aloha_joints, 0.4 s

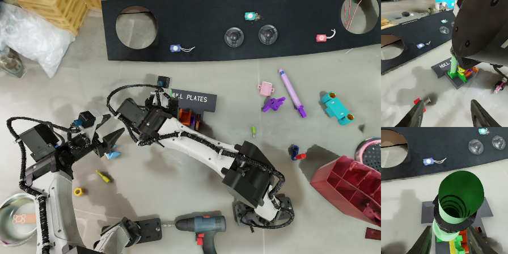R joints 50 120 100 -47 54 60, 407 38 176, 77 -35 -54, -39 -92 4, 43. L joints 25 77 53 -33 66 55, 323 211 224, 58 -74 -34, -79 -62 0, 59. Camera 87 17 829, 30 -5 -95, -15 -99 0
[0.437, 1.346, 0.923, -0.582, 1.156, 0.964, 0.63, 0.867, 2.086, 1.740, -0.825, 0.950, 1.041, 0.46]

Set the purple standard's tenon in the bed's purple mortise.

[0.437, 1.346, 0.923, -0.582, 1.156, 0.964, 0.63, 0.950, 2.037, 1.816, -0.993, 0.981, 1.142, 0.47]
